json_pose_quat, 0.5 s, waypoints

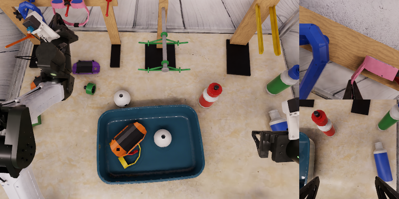R 255 -332 218, 53 6 -85, 7 -100 -2, 93. L 631 313 220, 97 19 16, 11 -91 41, 4. Camera 154 -4 754, 34 1 -94, 2 -100 0
{"right": {"position": [0.255, -0.332, 0.218], "rotation": [0.021, -0.961, -0.032, -0.275], "gripper": 0.093}, "left": {"position": [0.631, 0.313, 0.220], "rotation": [0.089, 0.620, 0.196, 0.755], "gripper": 0.004}}

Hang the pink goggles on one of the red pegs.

{"right": {"rotation": [0.022, -0.961, -0.033, -0.273]}, "left": {"position": [0.629, 0.311, 0.217], "rotation": [0.091, 0.620, 0.191, 0.755], "gripper": 0.000}}
